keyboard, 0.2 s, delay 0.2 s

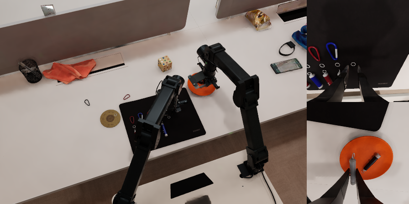R 273 1191 825, 1 100 -2, -43 2 90, 12. L 83 1214 665, 0 100 0, 96 0 29, 22. Camera 1246, 0 86 52, 100 0 0

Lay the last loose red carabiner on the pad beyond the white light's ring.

R> a16 r2 s21 e10 x12 L> a44 r4 w25 i5 e13 l4
